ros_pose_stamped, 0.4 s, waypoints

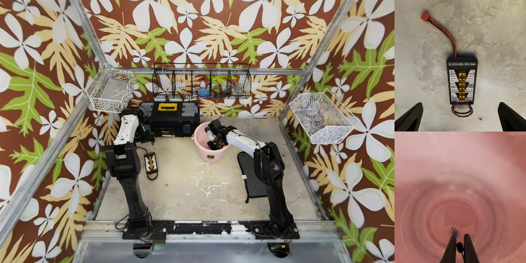R 435 -36 57, 28 17 -95, 53 -85 1, 7. L 402 365 126, -2 -1 -100, 30 -95 0, 89. Camera -117 66 894, 63 0 -78, 0 -100 0
right_pose: {position: {x: 0.4353, y: -0.0365, z: 0.0571}, orientation: {x: -0.948, y: -0.273, z: -0.158, w: 0.043}}
right_gripper: {position: 0.0069}
left_pose: {position: {x: 0.4023, y: 0.3653, z: 0.1262}, orientation: {x: 0.988, y: 0.153, z: -0.011, w: 0.002}}
left_gripper: {position: 0.0887}

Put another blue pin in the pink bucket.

right_pose: {position: {x: 0.4259, y: -0.0355, z: 0.0321}, orientation: {x: -0.951, y: -0.275, z: -0.136, w: 0.036}}
right_gripper: {position: 0.0021}
left_pose: {position: {x: 0.4022, y: 0.3653, z: 0.1261}, orientation: {x: 0.988, y: 0.153, z: -0.011, w: 0.002}}
left_gripper: {position: 0.0883}
